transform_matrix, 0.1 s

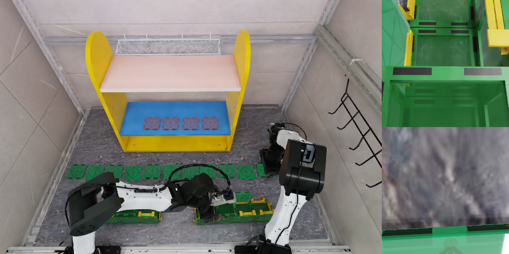R 346 -391 19, -3 1 -100, -100 0 3, 70. L 156 -164 79, 3 -74 -67, -100 -4 0, 81. Camera -123 -52 888, 64 0 -77, -1 -100 -1
right matrix: -0.005 -1.000 -0.029 0.346 -1.000 0.005 0.014 -0.391 -0.014 0.029 -0.999 0.019; gripper: 0.070
left matrix: 0.028 -0.999 0.031 0.156 -0.668 -0.042 -0.743 -0.164 0.743 0.000 -0.669 0.079; gripper: 0.081

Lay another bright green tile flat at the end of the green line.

right matrix: -0.009 -0.999 -0.033 0.345 -1.000 0.009 0.004 -0.393 -0.003 0.033 -0.999 0.018; gripper: 0.059
left matrix: 0.027 -0.999 0.031 0.156 -0.668 -0.041 -0.743 -0.164 0.744 0.000 -0.668 0.079; gripper: 0.068
